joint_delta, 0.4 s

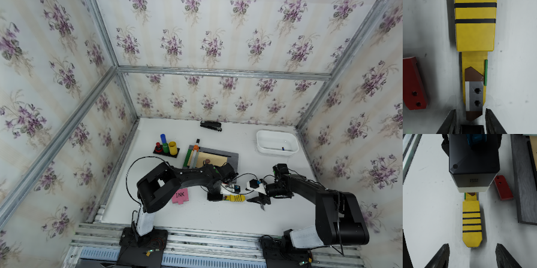R joints 3 87 37 -36 -51 -85, 210 -160 63, 0 78 -63, 100 0 0, 49. L joints -54 110 71 -41 5 32, 207 -8 25, 1 -18 -98, -100 -5 0, 33. Camera -127 58 889, 65 4 -76, 7 -100 1

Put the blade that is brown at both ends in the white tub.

R500500500500500500501 L501499484512500495494
